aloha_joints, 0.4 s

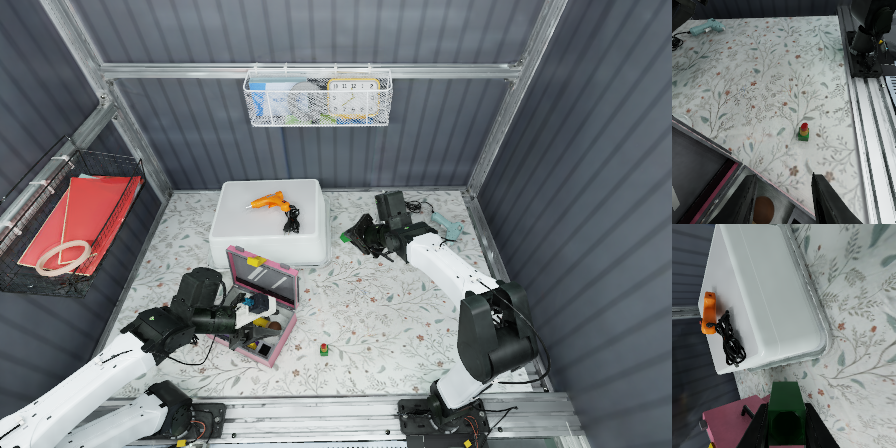R joints 19 92 69 -23 -21 60, 394 -105 181, 50 57 -65, -32 -58 -75, 21. L joints -32 51 36 -29 37 38, 160 81 174, 16 -82 -54, -99 -13 -10, 38. Camera -133 -60 867, 64 0 -77, -2 -100 -1
[-0.562, 0.894, 0.625, -0.511, 0.639, 0.658, 0.43, 0.327, 1.608, 1.208, -0.402, -0.373, 1.050, 0.23]

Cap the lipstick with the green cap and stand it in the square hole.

[-0.518, 0.793, 0.388, -0.101, 0.801, 0.393, 0.44, 0.363, 1.489, 1.071, -0.222, -0.588, 1.160, 0.15]
